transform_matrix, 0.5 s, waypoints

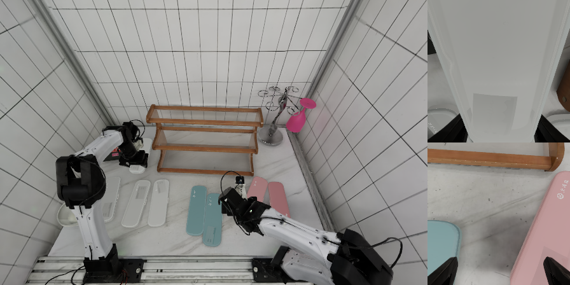R 236 -163 60, 60 -1 -80, -1 -100 1, 93. L 418 315 57, 2 1 -100, -1 -100 -1, 72. Camera -56 -59 791, 65 0 -76, -1 -100 0
right matrix: 0.797 -0.013 0.604 0.236 -0.006 -1.000 -0.014 -0.163 0.604 0.008 -0.797 0.060; gripper: 0.093
left matrix: 1.000 -0.013 0.016 0.418 -0.013 -1.000 0.013 0.315 0.016 -0.014 -1.000 0.057; gripper: 0.072

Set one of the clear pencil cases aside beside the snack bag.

right matrix: 0.794 -0.018 0.607 0.236 -0.010 -1.000 -0.015 -0.163 0.607 0.006 -0.794 0.060
left matrix: 1.000 -0.025 -0.013 0.447 -0.025 -1.000 0.003 0.307 -0.013 -0.002 -1.000 0.053; gripper: 0.032
